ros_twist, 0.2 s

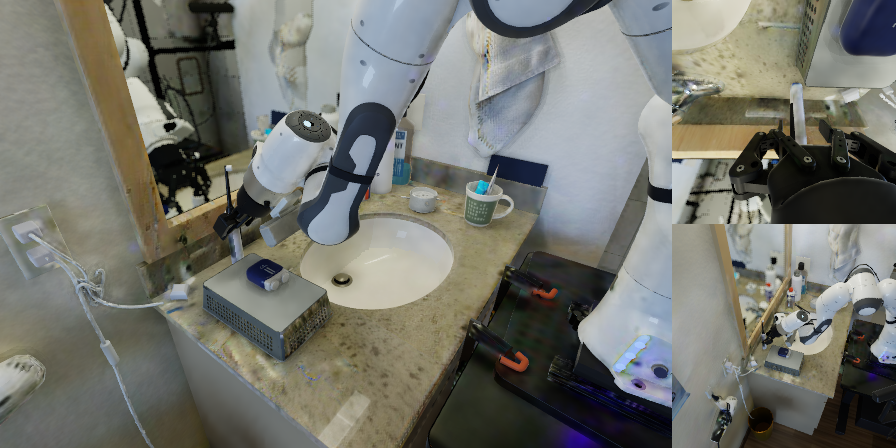R 712 202 107, 66 5 -75, -7 100 1, 67. Camera 116 584 516, 54 -67 -51, -78 -63 -1

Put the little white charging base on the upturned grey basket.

twist: {linear: {x: -0.051, y: 0.103, z: 0.004}, angular: {x: -0.05, y: 0.19, z: 0.07}}
gripper: {position: 0.068}
